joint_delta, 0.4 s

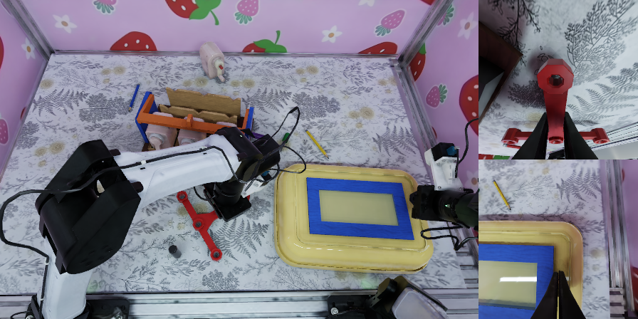R joints -37 62 39 -45 -18 -29, 219 -406 102, 47 3 -88, -6 -100 -6, 0. L joints -54 123 90 -66 -2 5, 221 17 28, -8 14 -99, -85 -53 0, 20. Camera 0 -3 696, 47 -3 -88, -2 -100 3

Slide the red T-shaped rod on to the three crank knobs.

L547296306675449454480
